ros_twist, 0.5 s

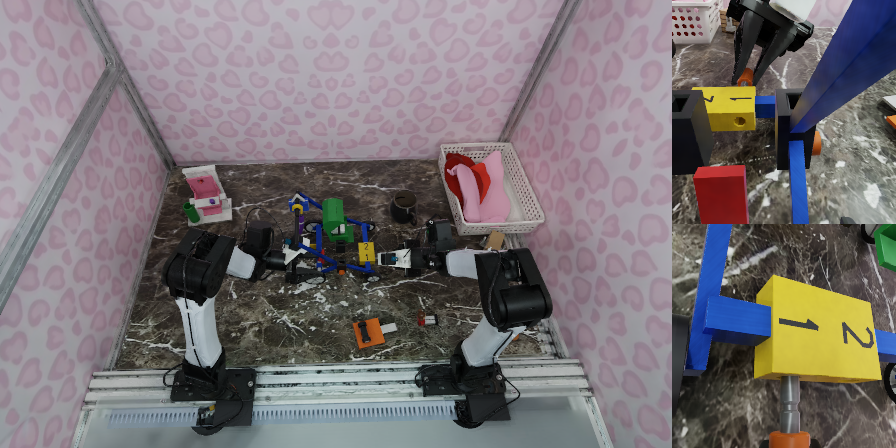R 326 -151 46, 35 70 -62, 87 -1 48, 16. L 297 49 71, -4 -98 -19, -100 3 6, 55. Camera -178 11 986, 55 -1 -83, -2 -100 0

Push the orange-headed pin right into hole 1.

right_twist: {linear: {x: 0.002, y: 0.001, z: 0.000}, angular: {x: 0.00, y: 0.00, z: 0.00}}
right_gripper: {position: 0.000}
left_twist: {linear: {x: 0.002, y: 0.000, z: -0.001}, angular: {x: 0.00, y: 0.00, z: 0.01}}
left_gripper: {position: 0.048}
